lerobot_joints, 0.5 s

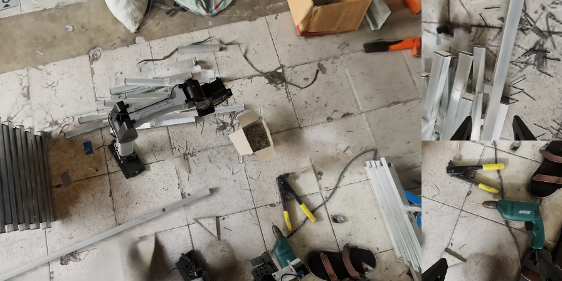R joints -12 77 98 -84 -6 -10, 276 -341 310, 49 1 -87, 0 -100 -1, 95. L joints -8 109 101 -70 -9 7, 405 272 156, 22 13 -97, -23 -96 -18, 44. Camera 229 -34 1169, 11 16 -98, 84 -54 0
{"right_j1.pos": -12.1, "right_j2.pos": 76.5, "right_j3.pos": 98.4, "right_j4.pos": -83.5, "right_j5.pos": -6.2, "right_j6.pos": -10.4, "right_grip.pos": 100, "left_j1.pos": -7.7, "left_j2.pos": 108.8, "left_j3.pos": 100.6, "left_j4.pos": -70.3, "left_j5.pos": -8.8, "left_j6.pos": 7.4, "left_grip.pos": 47}

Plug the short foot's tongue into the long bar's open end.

{"right_j1.pos": -12.1, "right_j2.pos": 76.5, "right_j3.pos": 98.4, "right_j4.pos": -83.5, "right_j5.pos": -6.2, "right_j6.pos": -10.4, "right_grip.pos": 100, "left_j1.pos": -11.3, "left_j2.pos": 126.8, "left_j3.pos": 117.1, "left_j4.pos": -73.7, "left_j5.pos": -13.4, "left_j6.pos": 8.3, "left_grip.pos": 47}
